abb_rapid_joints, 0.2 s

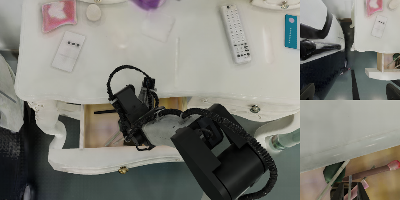R joints 37 104 39 -7 17 45, 278 -84 -40, 40 -6 -91, -18 -98 -1, 18. L joints 12 76 97 -84 5 11, 270 272 312, 46 1 -89, 0 -100 -1, 94. Camera -4 4 895, 34 -12 -93, -3 -99 11
T_ROB_R: MoveAbsJ [36.7,104.4,38.6,-7.2,16.9,44.6], vmax, fine, tool0;
T_ROB_R: g_MoveTo 18.4;
T_ROB_L: MoveAbsJ [11.8,76.1,97.4,-84.4,5.0,10.9], vmax, fine, tool0;
T_ROB_L: g_MoveTo 94.0;

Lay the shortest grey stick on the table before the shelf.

T_ROB_R: MoveAbsJ [36.6,104.9,38.6,-7.0,17.0,44.3], vmax, fine, tool0;
T_ROB_R: g_MoveTo 17.9;
